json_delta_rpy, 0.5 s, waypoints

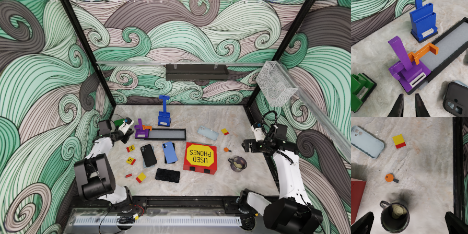R 266 -367 189, 52 2 -85, 6 -100 1, 93. L 382 333 141, 68 -43 -59, -61 -78 -14, 17. Camera -120 60 894, 64 0 -77, 0 -100 1

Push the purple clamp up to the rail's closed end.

{"right": {"position": {"x": -0.2, "y": 0.1, "z": -0.1}}, "left": {"position": {"x": 42.9, "y": 31.6, "z": -85.7}, "rotation": {"roll": -11.1, "pitch": -4.5, "yaw": -17.6}, "grip": 0.05}}
